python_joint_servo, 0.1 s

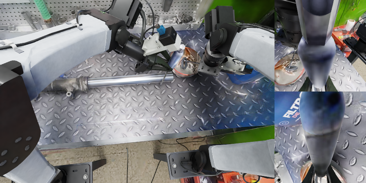R joints -5 91 60 -41 23 111, 326 -324 88, 24 -41 -88, -81 41 -41, 21. L joints -33 112 85 -34 64 62, 281 -136 180, -31 -87 -39, -93 36 -6, 21. Camera 59 0 552, 37 -8 -93, -10 -99 5
right.servo_j([-0.088, 1.588, 1.041, -0.721, 0.396, 1.944])
right.gripper.move(0.021)
left.servo_j([-0.581, 1.949, 1.486, -0.596, 1.117, 1.074])
left.gripper.move(0.021)

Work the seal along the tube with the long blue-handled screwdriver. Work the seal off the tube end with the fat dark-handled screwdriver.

right.servo_j([-0.081, 1.607, 1.026, -0.708, 0.433, 1.949])
right.gripper.move(0.000)
left.gripper.move(0.000)
